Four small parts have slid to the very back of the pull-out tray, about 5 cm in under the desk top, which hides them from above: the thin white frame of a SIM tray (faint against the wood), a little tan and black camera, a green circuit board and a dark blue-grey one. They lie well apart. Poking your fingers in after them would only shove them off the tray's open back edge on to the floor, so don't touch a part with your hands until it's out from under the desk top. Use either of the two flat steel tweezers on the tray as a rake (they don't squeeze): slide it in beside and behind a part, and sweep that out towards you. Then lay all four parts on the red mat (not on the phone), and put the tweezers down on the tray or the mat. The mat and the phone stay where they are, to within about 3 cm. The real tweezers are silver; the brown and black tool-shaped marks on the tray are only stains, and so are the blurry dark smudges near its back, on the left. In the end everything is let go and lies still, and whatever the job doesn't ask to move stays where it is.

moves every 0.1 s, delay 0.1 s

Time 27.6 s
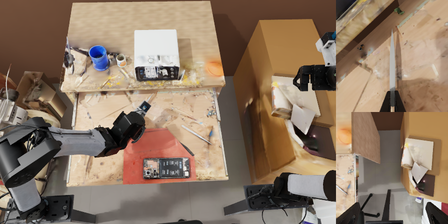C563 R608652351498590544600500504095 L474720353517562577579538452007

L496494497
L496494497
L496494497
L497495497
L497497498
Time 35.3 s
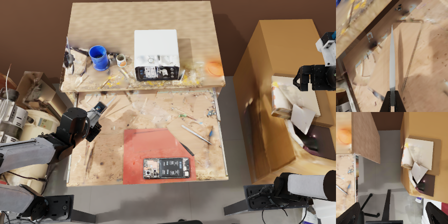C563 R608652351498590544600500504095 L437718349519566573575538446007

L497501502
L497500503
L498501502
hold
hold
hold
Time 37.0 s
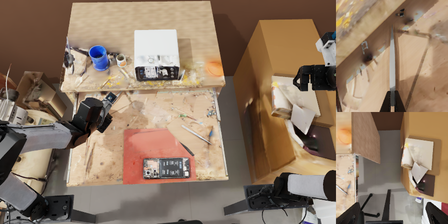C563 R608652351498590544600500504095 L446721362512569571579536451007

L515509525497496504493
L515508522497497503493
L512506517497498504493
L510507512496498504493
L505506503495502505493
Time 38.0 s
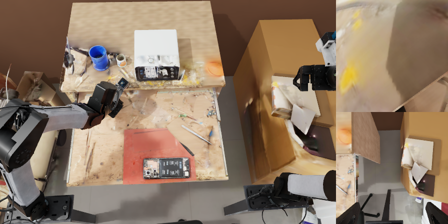C563 R608652351498590544600500504095 L451722374514571569575538447007

L516504481496533504493
L518504477496534503493
L518504476496535503493
L518503476496535503493
L517503475496535503493
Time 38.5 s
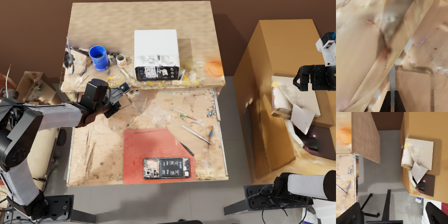C563 R608652351498590544600500504095 L455723372534571562553539425007

L517504473496534503493
L517503471496534502493
L517504469495534502493
L516504464495527502493
L514503460495519502493
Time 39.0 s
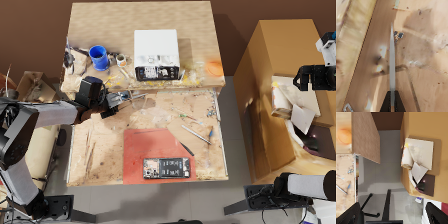C563 R608652351498590544600500504095 L459723368551571548526541413007

L512504457494512502493
L510504455494509501493
L511504456495507501493
L509503459495505501493
L507498469496505497493
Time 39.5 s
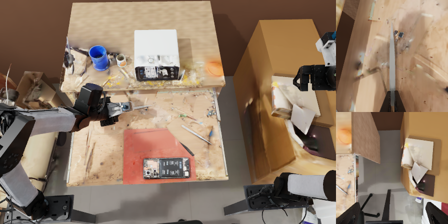C563 R608652351498590544600500504095 L462723357555572543518540410007

L504493481497506493493
L500485489498501491493
L498477493499497490493
L485476494500489492493
L474475497501483494493
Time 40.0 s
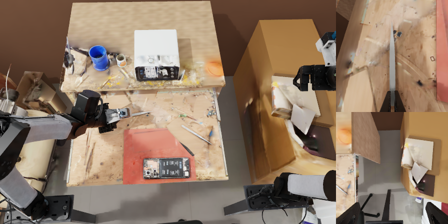C563 R608652351498590544600500504095 L460721351558569542523536410007

L463481498501479497493
L457486500500478499493
L462490502500481500493
L461493501500482501493
L459495499500482501493
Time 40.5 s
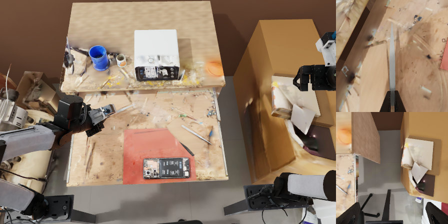C563 R608652351498590544600500504095 L445716350547568556545536418007

L461497497499483502493
L459497497499482502493
L459498496499482502493
L461499495499483502493
L463500495498484502493
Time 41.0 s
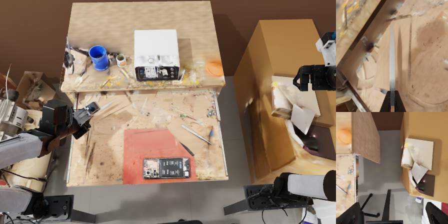C563 R608652351498590544600500504095 L429717349532569565562536431007

L468500496498486501493
L471500496499487501493
L476500496499489501493
L483499496499492501493
L486499498499492501493
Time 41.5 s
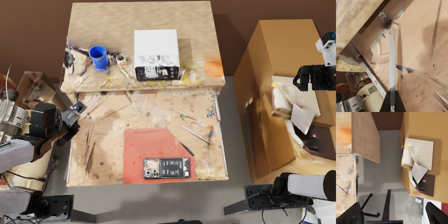C563 R608652351498590544600500504095 L418717348520570568572536441007

L487499498499492501493
L488500497499491501493
L488500497499491501493
L488500497500491501493
L488500498500491502493
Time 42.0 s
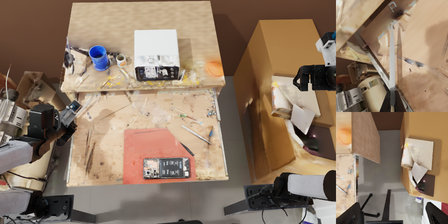C563 R608652351498590544600500504095 L415718348513571569577536448007

L490499498500493501493
L493496500501495501493
L496496500
L497496500
L498496500
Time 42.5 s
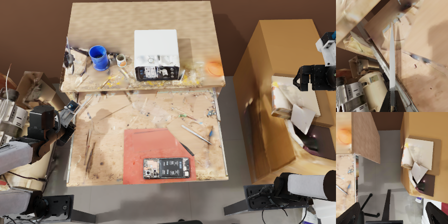C563 R608652351498590544600500504095 L413719347509572569580536452007

L498496500
L499496499
L499498499
hold
L500502498
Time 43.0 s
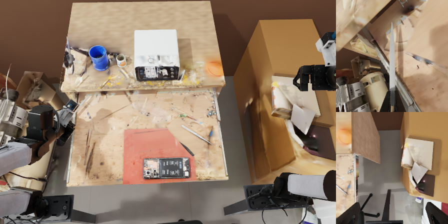C563 R608652351498590544600500504095 L412718347508571570580537453007

L500502499
hold
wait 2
L509503512498499501493
L518506523497497502493
L524507534497495503493
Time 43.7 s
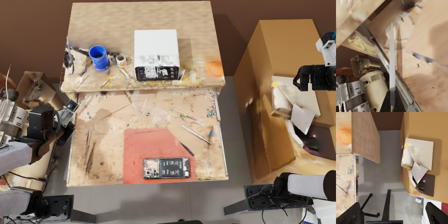C563 R608652351498590544600500504095 L413720348506574567580537453007

L526502542500495502493
L522501544501494501493
L518501540501495501493
L517504535500496501493
L516506530
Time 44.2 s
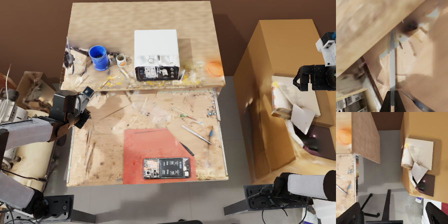C563 R608652351498590544600500504095 L422722364502575567581538455007

L513507523498498501493
L511507517497498502493
L507506508496502502493
L505506502496505502493
L506505498496513503493
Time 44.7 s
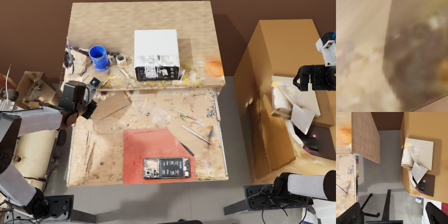C563 R608652351498590544600500504095 L425722371501575567582538457007

L509505496496521503493
L512505494496528502493
L515505491496532501493
L519505486496534501493
L520505483496535501493
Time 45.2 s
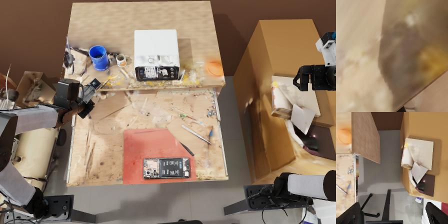C563 R608652351498590544600500504095 L426722371513575565569540439007

L520504481497536501493
L518504480497536500493
L518504479497536500493
L518503478497535500493
L519503476496535500493
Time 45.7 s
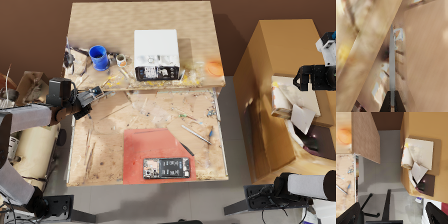C563 R608652351498590544600500504095 L429723368534576556543540419007

L519503474496535500493
L517503470496527499493
L515503467497519499493
L513503464497512499493
L512503461497508498493
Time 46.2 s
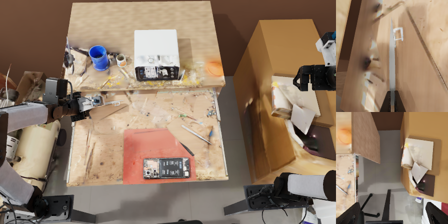C563 R608652351498590544600500504095 L432722361546577545521540411007

L512503462497506498493
L513503464497505498493
L511498475497506494493
L509492485498507490493
L504485493499502488493
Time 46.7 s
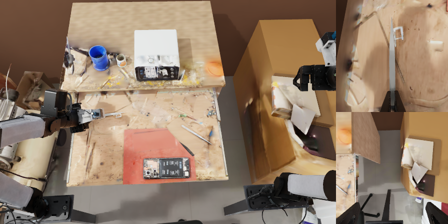C563 R608652351498590544600500504095 L435722351549576542517539410007

L501478496500497487493
L499477490497491488493
L500479485493487489493
L498487475488485489493
L494494469484483490493
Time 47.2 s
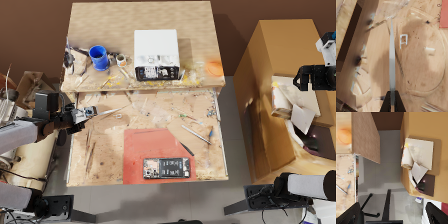C563 R608652351498590544600500504095 L433715348552571547532535412007

L491500464483482492493
L489503463482480493493
L488505464483480493493
L489507467484482494493
L492507473486485495493
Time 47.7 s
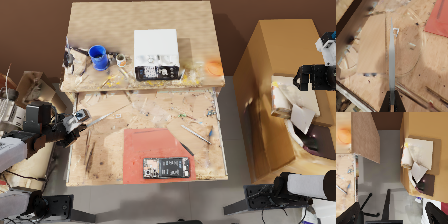C563 R608652351498590544600500504095 L429715335548574546554516418007

L493508479487487495493
L495508482488488496493
L496508484489489496493
L496507487491490497493
L498505490493493497493
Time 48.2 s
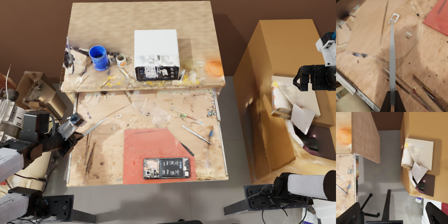C563 R608652351498590544600500504095 L427717328544578544567504426007

L499505492496496498493
L500506493497499499493
L500507493
L500506495
L500504497
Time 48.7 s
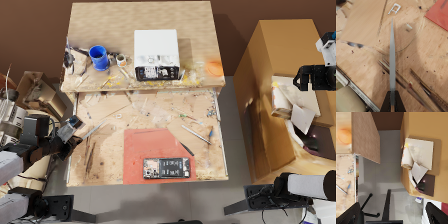C563 R608652351498590544600500504095 L426720325543580542569500428007

hold
L501498502
L502498503
L502498502
L501498502
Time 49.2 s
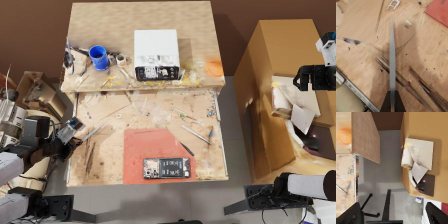C563 R608652351498590544600500504095 L426720325543580542569500428007

hold
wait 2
L502499500
L502503499498501502493
L501506500495501504493
L501508500494501506493
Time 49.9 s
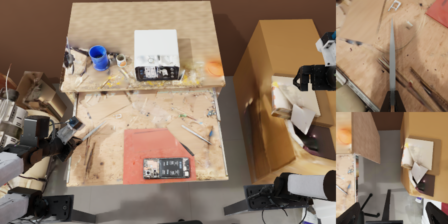C563 R608652351498590544600500504095 L426721325543580541570499428007

L500506502496500506493
L499503503499500505493
L498501503500499503527
L499501503500499503527
L499500503500499502520
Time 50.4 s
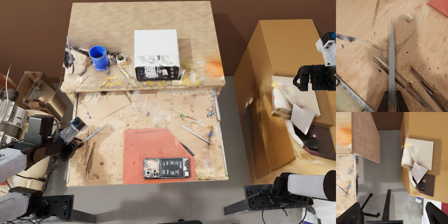C563 R608652351498590544600500504095 L426723325541583538569499428032

L499500503
L499500502
L499500502
L499500502
L500499502
L500499502
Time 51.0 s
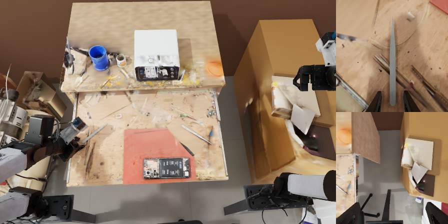C563 R608652351498590544600500504095 L425723325540584538569500428033

hold
hold
hold
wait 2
L500493499
L500486499
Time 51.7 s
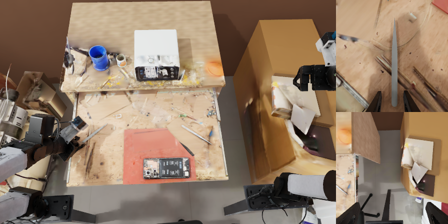C563 R608652351498590544600500504095 L425723325539584538570500428033

L504476503
L508469505
L518477512498506502511
L524488516497511504511
L523498515496512505506
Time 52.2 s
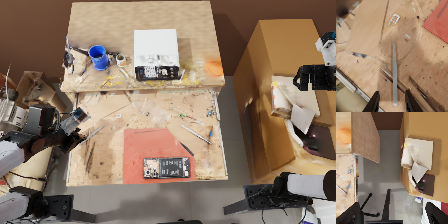C563 R608652351498590544600500504095 L431712331541583537566502424043

L523504516497513506500
L526503519498515506500
L527503521499515506500
L528504523500516506500
L527506522500517506500
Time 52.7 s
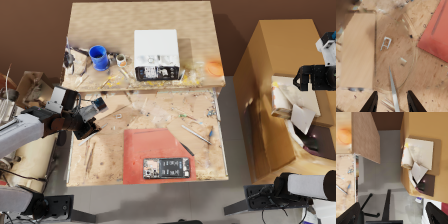C563 R608652351498590544600500504095 L443713341541587527551502414043

L526507520499516506500
L523509517499516506500
L518510512499514506500
L514510508498513506500
L510510505498511505500
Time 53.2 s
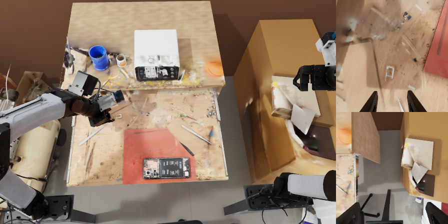C563 R608652351498590544600500504095 L453715350541589520535505407043

L507509504498510504500
L503508500498507503500
L502509498498505503500
L502510497498504502500
L503511499498503501500
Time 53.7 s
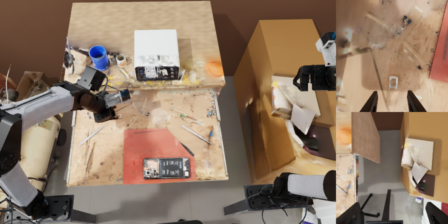C563 R608652351498590544600500504095 L456717352539590516529505404043

L503511500
L504511501
L504508502
L503506502
L502503502
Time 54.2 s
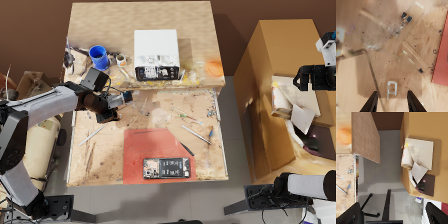C563 R608652351498590544600500504095 L457720353539591515528503404043

L502502501
L501503500
L501503500
L501503499
L500502499
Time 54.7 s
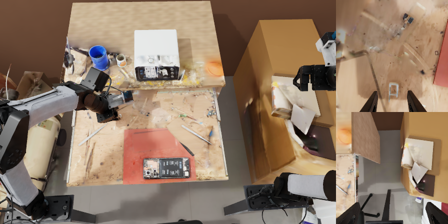C563 R608652351498590544600500504095 L457720353539591515528504404043

hold
hold
hold
L502503498500501500500
L504506497500502500500
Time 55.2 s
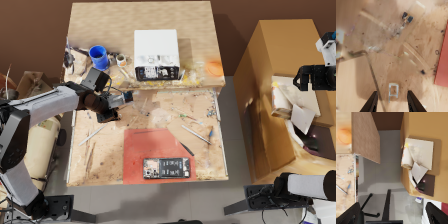C563 R608652351498590544600500504095 L457720353539591515527504404043

L503508497
L502510497
L500510497
L499510496
L498510495
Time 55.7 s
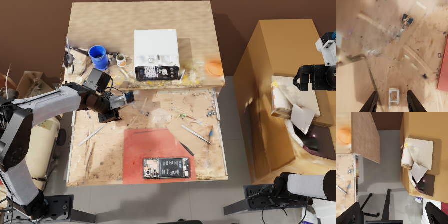C563 R608652351498590544600500504095 L458722354539591515525505403043

L498511494
L497510494
L497508493
L497507493
L497506493
